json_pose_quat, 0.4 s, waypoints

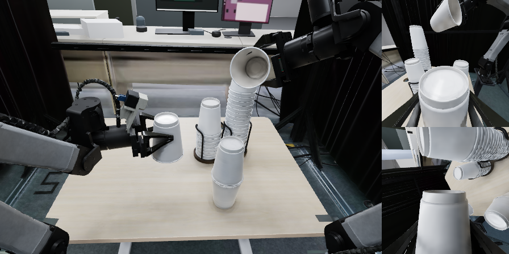R 298 -142 384, 59 62 -52, -44 -29 -85, 74. L 248 75 238, 23 -97 -1, -97 -23 1, 69. Camera -236 35 571, 83 -4 -56, -4 -100 2
{"right": {"position": [0.298, -0.142, 0.384], "rotation": [0.467, -0.788, 0.371, -0.153], "gripper": 0.074}, "left": {"position": [0.248, 0.075, 0.238], "rotation": [0.440, 0.559, -0.439, 0.548], "gripper": 0.069}}

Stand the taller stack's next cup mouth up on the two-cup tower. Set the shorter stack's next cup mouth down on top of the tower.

{"right": {"position": [0.267, -0.124, 0.352], "rotation": [0.461, -0.765, 0.448, 0.044], "gripper": 0.073}, "left": {"position": [0.248, 0.075, 0.237], "rotation": [0.440, 0.562, -0.439, 0.546], "gripper": 0.068}}
